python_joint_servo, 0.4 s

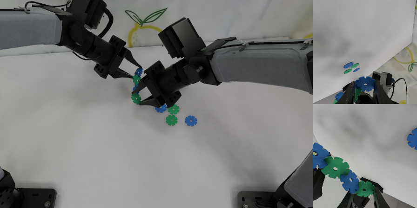R joints 40 101 58 -14 -35 89, 250 22 85, -3 72 -69, -63 -55 -55, 31. L joints -25 109 71 -29 39 -77, 330 40 85, 0 -70 -71, 70 -51 51, 31. Camera -68 -29 640, 47 1 -88, 1 -100 -1
right.servo_j([0.692, 1.771, 1.013, -0.249, -0.613, 1.545])
right.gripper.move(0.031)
left.servo_j([-0.433, 1.907, 1.232, -0.502, 0.688, -1.350])
left.gripper.move(0.031)

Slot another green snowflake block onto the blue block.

right.servo_j([0.676, 1.780, 1.043, -0.276, -0.617, 1.530])
right.gripper.move(0.021)
left.servo_j([-0.431, 1.909, 1.233, -0.504, 0.689, -1.350])
left.gripper.move(0.021)
